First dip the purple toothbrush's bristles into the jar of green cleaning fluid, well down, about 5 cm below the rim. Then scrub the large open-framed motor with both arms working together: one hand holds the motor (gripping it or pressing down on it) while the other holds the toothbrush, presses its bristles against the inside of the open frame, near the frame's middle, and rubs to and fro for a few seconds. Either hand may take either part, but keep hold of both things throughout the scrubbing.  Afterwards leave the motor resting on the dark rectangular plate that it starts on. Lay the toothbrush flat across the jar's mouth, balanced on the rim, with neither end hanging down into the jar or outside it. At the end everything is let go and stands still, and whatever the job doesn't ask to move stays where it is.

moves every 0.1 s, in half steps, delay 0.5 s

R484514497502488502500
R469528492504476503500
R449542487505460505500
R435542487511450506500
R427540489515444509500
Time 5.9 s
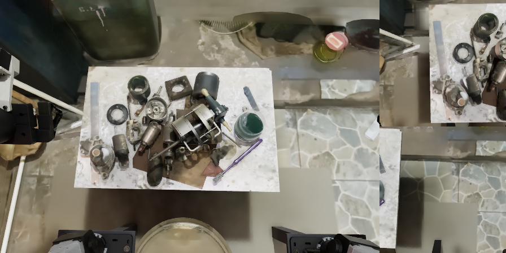C574 R599620290496587549600503503093 L426619292502588547600499496094

R424540493515442509500
R424538495516440511500
R424540495516440511500
R424540491516440511500
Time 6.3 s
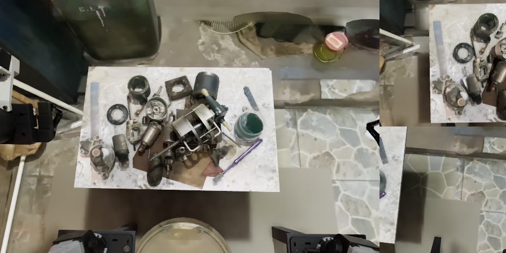C574 R596627288491588546599504512093 L426619292502588547600499496094

R422538490516438511500
R422538490516438511500
R423540488516440513500
R421540486516440513500
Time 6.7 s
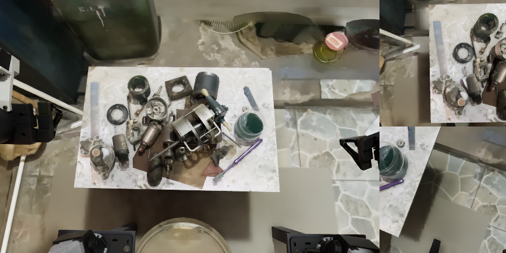C574 R585637285473586544591508540093 L426619292502588547600499496094

R424538485516440513500
R423538487516440513500
R424540485514440515500
R424546485512440514500
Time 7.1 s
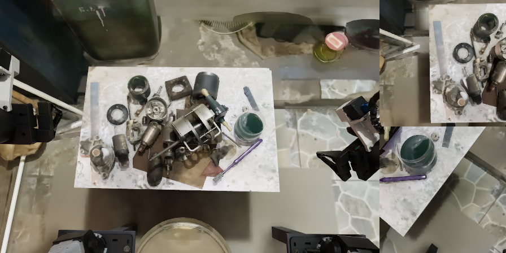C574 R576645283460584538578509562093 L426619292502588547600499496094

R424546483512442514500
R424546483511442516500
R428544483511444516500
R447526489510458514500
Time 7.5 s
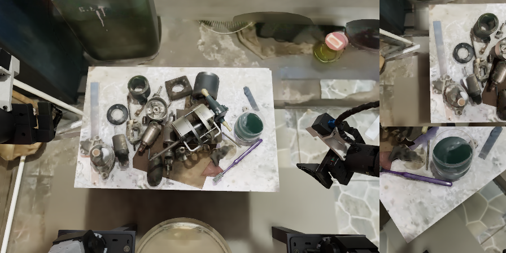C574 R566654281448580528557509582093 L426619292502588547600499496094

R451522487508462514500
R456518486508464514500
R455524480504466513500
R463522479500472510500
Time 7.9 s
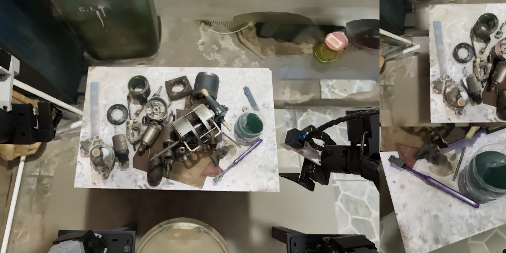C574 R554664278438577512529508596093 L426619292502588547600499496094

R469514482500476510500
R472510485500478510500
R474510483498480510500
R475510481496482510500
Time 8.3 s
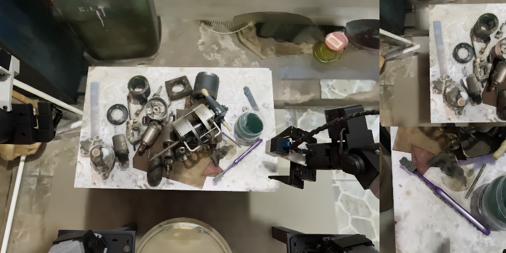C574 R549668278435575506514504599093 L426619292502588547600499496094

R477508482496482510500
R477508482497484508500
R479508482497484508500
R483502483495488507500
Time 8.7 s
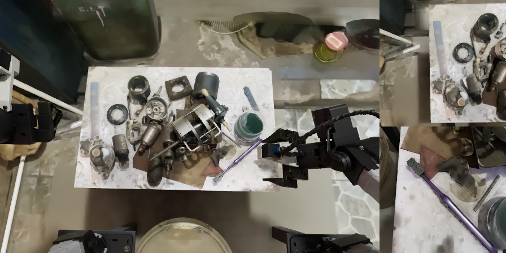C574 R545672277433574500502502600093 L426619292502588547600499496094

R489500484495492507500
R491498484495494507500
R491496484495494507500
R491496482493494507500
